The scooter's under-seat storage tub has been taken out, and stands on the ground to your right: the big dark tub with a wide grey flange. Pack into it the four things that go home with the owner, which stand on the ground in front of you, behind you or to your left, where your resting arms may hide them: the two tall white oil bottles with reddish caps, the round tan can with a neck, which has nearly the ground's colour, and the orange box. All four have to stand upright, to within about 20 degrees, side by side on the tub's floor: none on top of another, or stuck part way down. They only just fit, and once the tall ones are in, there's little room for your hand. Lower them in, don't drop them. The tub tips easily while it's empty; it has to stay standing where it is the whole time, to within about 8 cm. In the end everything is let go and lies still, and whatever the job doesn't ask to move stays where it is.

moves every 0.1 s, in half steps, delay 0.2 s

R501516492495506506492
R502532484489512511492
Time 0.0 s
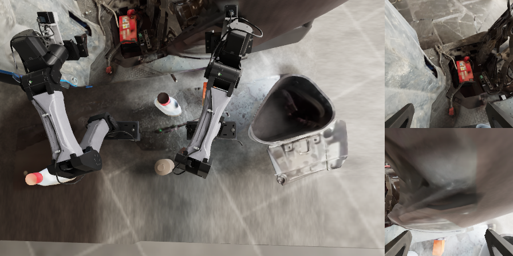C582 R514684353503558582600499497092 L384683353499557582600502500092

R498568468478524522500
R495594453468532531500
R491628435458542538500
R488646426451550543500
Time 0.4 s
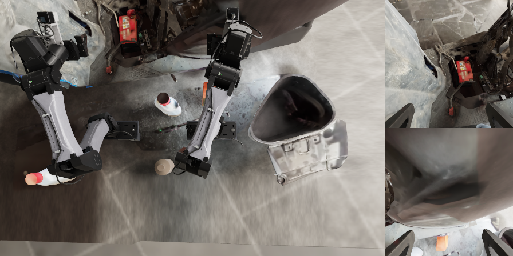C582 R514689352503562579600503493085 L384683353499557582600502500092

R484658422449554543500
R486658424447558540500
R486656428450558535500
R485654432450558531500
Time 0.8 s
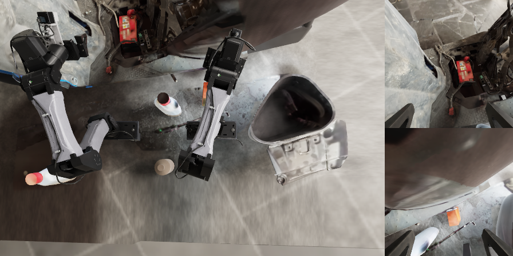C582 R511712343503580560594518471085 L384683353499557582600502500092

R485652438451554527500
R486646448455550521500
R486634462464538512500
R485624472473528507500
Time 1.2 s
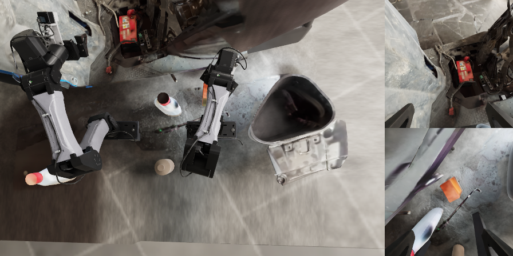C582 R507742328498596529577520440085 L384683353499557582600502500092

R486614484482514500500
R487610491488504499500
R486604498497490494500
R486600502503480492500
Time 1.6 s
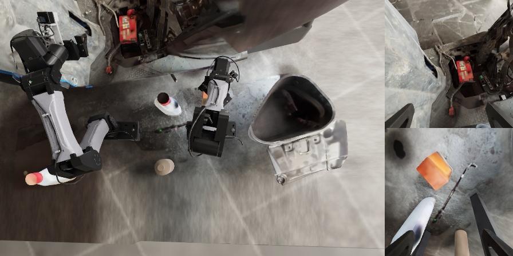C582 R502765319493600507570510429085 L384683353499557582600502500092

R485590512511464489500
R486580521517454488500
R487566529524442485500
R488556533526436485500
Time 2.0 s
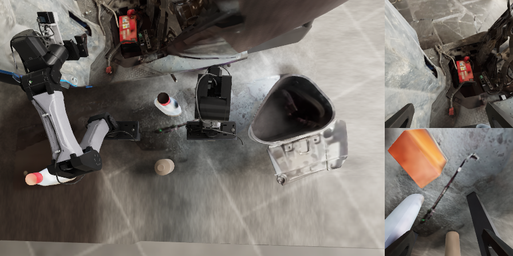C582 R498782314494600500578505437085 L384683353499557582600502500092

R492542533524440485500
R495532532522446486500
R498522522515458490500
R499518506507470491500
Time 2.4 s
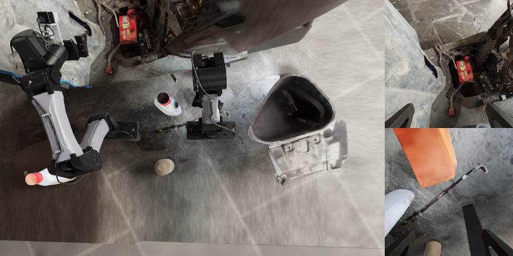C582 R495790314497600504591504460085 L384683353499557582600502500092

R502510500503482492500
R504506496501488494500
R507502495499492494500
R509502491497494494500
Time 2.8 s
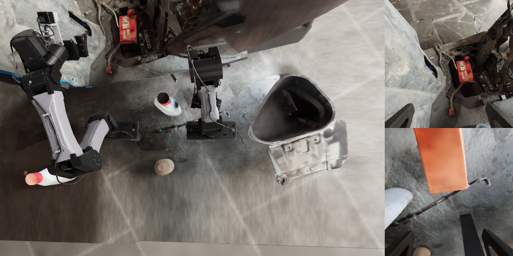C582 R494793317498599510597504475085 L384683353499557582600502500092

R509504489495496493500
R507504487495496493500
R507504487494496495500
R505502489494496497500
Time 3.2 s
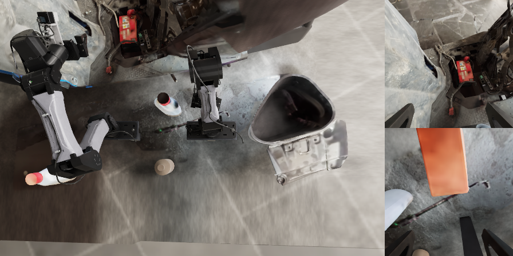C582 R494793318499599512597504477085 L384683353499557582600502500092

R503502492
R501500494
R501500492
R501500492
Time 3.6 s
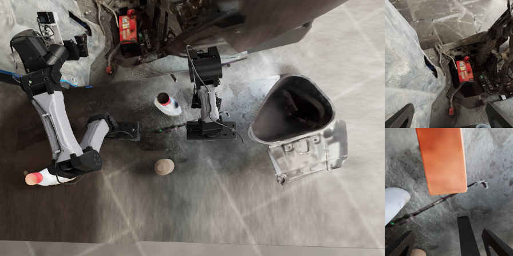C582 R495794318500599511598502480085 L384683353499557582600502500092

R501500492
R500500496
hold
hold
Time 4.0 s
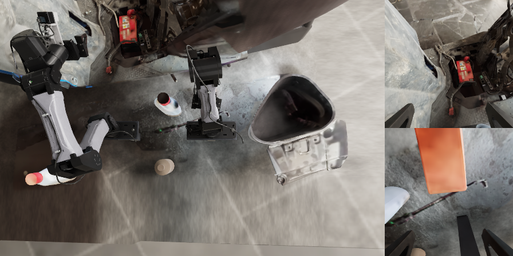C582 R495794317500599510598502480085 L384683353499557582600502500092

hold
hold
hold
hold
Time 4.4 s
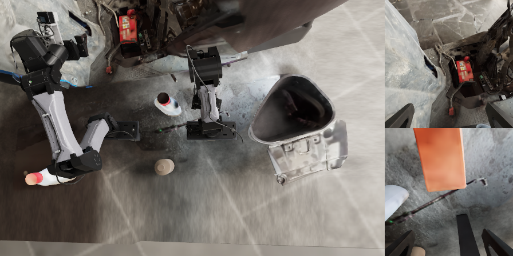C582 R495794316501600509598501480085 L384683353499557582600502500092

R498502514508502501500
R497506526514502502500
R496514538518504502500
R497518550524504501500
R498520556526504501500
R501518564530504499500
R502518571532504500500
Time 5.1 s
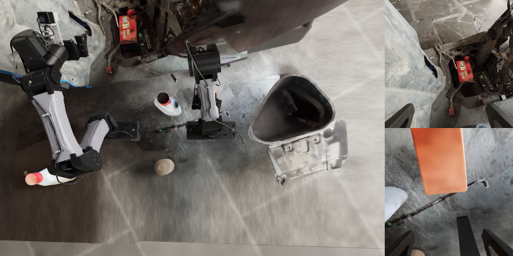C582 R495796317501599511598502480085 L384683353499557582600502500092

R502518575532504498500
R503520579534504498500
R503520579534504498500
R506522577534502498500
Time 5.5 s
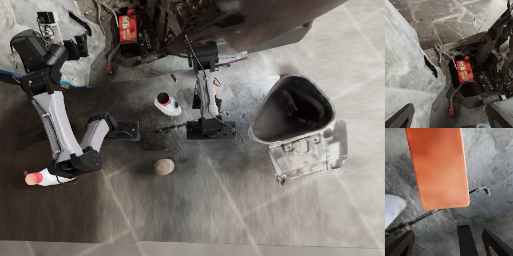C582 R495801321502599517598502479085 L384683353499557582600502500092

R506520573534502498500
R506518571532502498500
R507514567530504497500
R506508557526504497500
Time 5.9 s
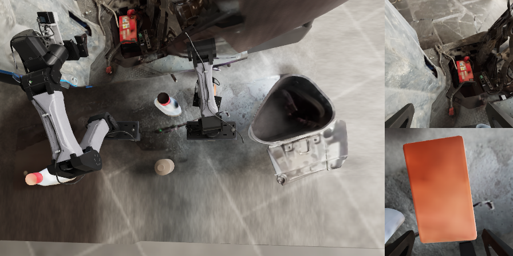C582 R496806326503597525598502479085 L384683353499557582600502500092

R505506545520504498500
R504500535516504500500
R502498532514502500500
R503496530514502500500
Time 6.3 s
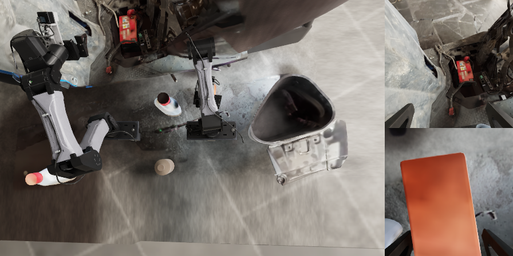C582 R496809330504595531598503479085 L384683353499557582600502500092

R503498528512502499500
R503498526512502499500
R503498525512502499500
R504496521510502499500
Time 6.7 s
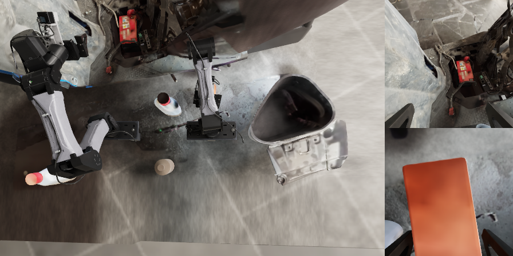C582 R496809330504595532598503479085 L384683353499557582600502500092

R504496517508502501500
R503496512
R501498506
hold
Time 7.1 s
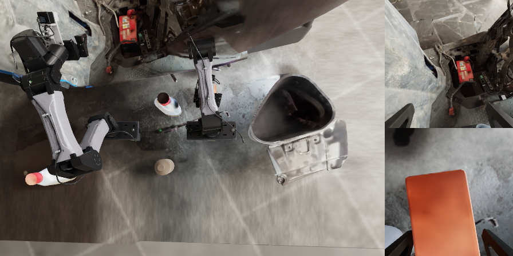C582 R497809333504593535598503479085 L384683353499557582600502500092

R496502498
R496502496
R498502496
hold
hold
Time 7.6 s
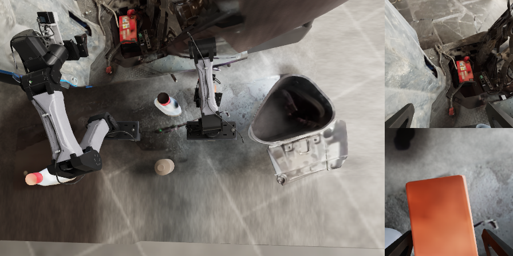C582 R497808334505593537598504478085 L384683353499557582600502500092

hold
R498500498498500500460
R498500498498500500460
R498500498498500500460
R498500500498500500460
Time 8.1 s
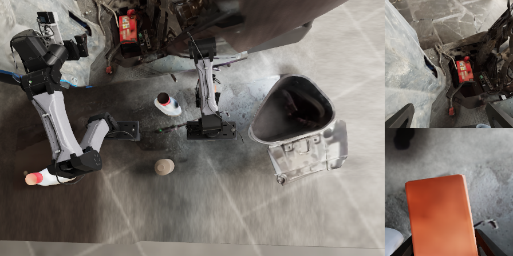C582 R497809334505593537598504478061 L384683353499557582600502500092

R498500500498500500460
R500500498498500500460
hold
hold
